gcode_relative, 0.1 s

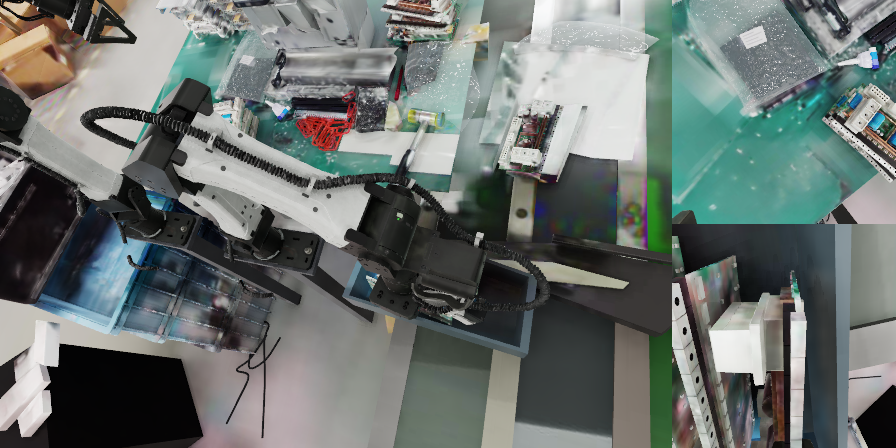R -50 -455 52, -9 4 -100, -98 19 10, 7. L 313 159 283, 29 -32 -90, -60 -80 9, 93. Camera -169 -576 668, 31 39 -87, 26 -91 -32

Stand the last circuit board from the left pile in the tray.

T1 G91 G1 X0.2 Y0.3 Z-1.8 A0.0 B0.0 C0.0 S0.0
T2 G91 G1 X0.0 Y0.0 Z0.0 A0.0 B0.0 C0.0 S94.0
